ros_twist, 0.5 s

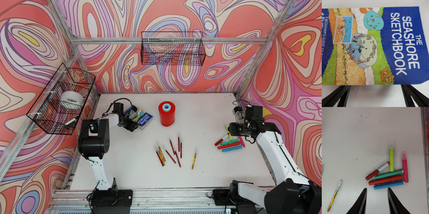R 298 -331 185, 51 1 -86, 2 -100 0, 34. L 437 259 26, 41 -30 -86, -58 -82 1, 84. Camera -115 65 881, 63 -1 -77, -1 -100 0

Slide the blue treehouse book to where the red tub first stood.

right_twist: {linear: {x: 0.000, y: 0.000, z: 0.000}, angular: {x: 0.00, y: 0.00, z: 0.00}}
right_gripper: {position: 0.033}
left_twist: {linear: {x: 0.002, y: -0.001, z: 0.002}, angular: {x: 0.01, y: 0.01, z: -0.02}}
left_gripper: {position: 0.085}
